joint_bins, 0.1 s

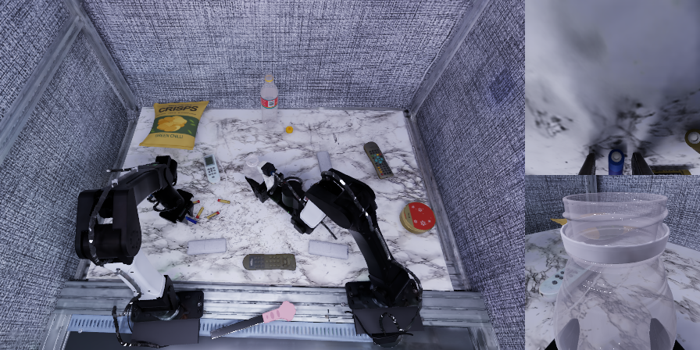R joints 41 133 48 82 0 1, 392 43 68, 74 67 -5, 67 -74 0, 53. L joints 0 103 58 -51 11 -60, 267 271 18, -11 -20 -97, 87 -50 0, 24. Camera -100 20 882, 51 0 -86, -5 -100 -3

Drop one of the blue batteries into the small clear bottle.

128 128 128 128 128 128 117 128 128 128 128 128 128 0
